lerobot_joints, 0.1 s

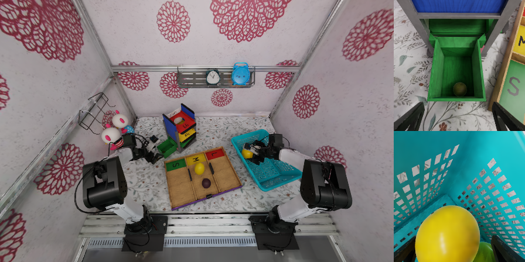R joints -8 96 50 -16 -27 -75, 376 -285 57, 50 37 -79, 86 -35 38, 92. L joints 17 99 54 -20 41 53, 377 307 73, 50 -53 -69, -73 -68 0, 91. Camera -61 61 800, 64 0 -77, -1 -100 0
{"right_j1.pos": -8.3, "right_j2.pos": 96.1, "right_j3.pos": 50.1, "right_j4.pos": -15.7, "right_j5.pos": -26.7, "right_j6.pos": -74.7, "right_grip.pos": 100, "left_j1.pos": 16.7, "left_j2.pos": 98.9, "left_j3.pos": 53.7, "left_j4.pos": -20.3, "left_j5.pos": 40.6, "left_j6.pos": 53.4, "left_grip.pos": 99}

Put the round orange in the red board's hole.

{"right_j1.pos": -7.5, "right_j2.pos": 97.7, "right_j3.pos": 48.6, "right_j4.pos": -13.6, "right_j5.pos": -26.4, "right_j6.pos": -73.4, "right_grip.pos": 100, "left_j1.pos": 16.7, "left_j2.pos": 98.9, "left_j3.pos": 53.7, "left_j4.pos": -20.3, "left_j5.pos": 40.6, "left_j6.pos": 53.4, "left_grip.pos": 100}
